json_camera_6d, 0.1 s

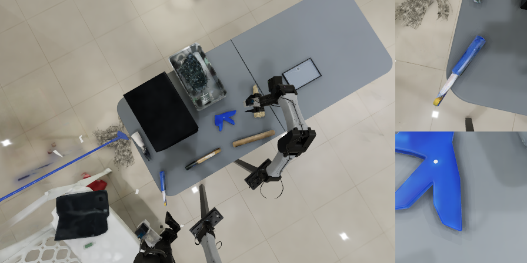R 289 -149 884, -64 15 75, -17 -98 5, 55. L -159 382 620, -33 -30 89, 74 -67 5, 95. Camera 960, 1 -5 -100
{"right": {"position": [0.289, -0.149, 0.884], "rotation": [-0.747, 0.092, -0.658, -0.167, -0.984, 0.052], "gripper": 0.055}, "left": {"position": [-0.159, 0.382, 0.620], "rotation": [-0.583, -0.679, -0.446, 0.743, -0.668, 0.046], "gripper": 0.095}}

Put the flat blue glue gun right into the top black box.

{"right": {"position": [0.287, -0.145, 0.886], "rotation": [-0.695, 0.118, -0.709, -0.231, -0.971, 0.065], "gripper": 0.054}, "left": {"position": [-0.159, 0.382, 0.620], "rotation": [-0.583, -0.679, -0.446, 0.743, -0.668, 0.046], "gripper": 0.095}}
